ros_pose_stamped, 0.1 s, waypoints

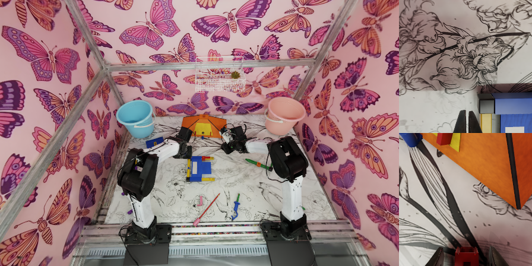R 465 -87 18, 51 35 -79, 57 -82 -1, 42. L 388 159 54, 37 -3 -93, -4 -100 1, 2. Camera -118 65 872, 63 0 -78, -2 -100 -2
right_pose: {position: {x: 0.4645, y: -0.0872, z: 0.0181}, orientation: {x: -0.903, y: -0.279, z: -0.311, w: 0.099}}
right_gripper: {position: 0.0419}
left_pose: {position: {x: 0.3880, y: 0.1589, z: 0.0543}, orientation: {x: 0.981, y: -0.019, z: 0.191, w: 0.009}}
left_gripper: {position: 0.0024}

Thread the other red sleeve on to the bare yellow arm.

right_pose: {position: {x: 0.4647, y: -0.0880, z: 0.0182}, orientation: {x: -0.904, y: -0.278, z: -0.311, w: 0.097}}
right_gripper: {position: 0.0145}
left_pose: {position: {x: 0.3874, y: 0.1589, z: 0.0542}, orientation: {x: 0.981, y: -0.017, z: 0.191, w: 0.007}}
left_gripper: {position: 0.0025}
